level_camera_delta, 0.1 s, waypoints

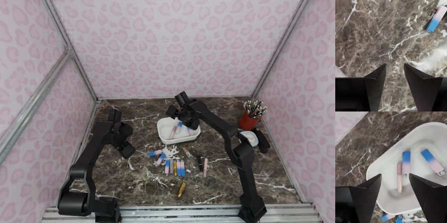R 59 763 566, -26 88 39, 86 40 -32, 51. L -234 753 405, 1 97 25, 72 17 -67, 32. Camera 884, 0 77 64, 100 0 0

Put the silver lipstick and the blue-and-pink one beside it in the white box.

R500480500499500500499 L500500500500500500499
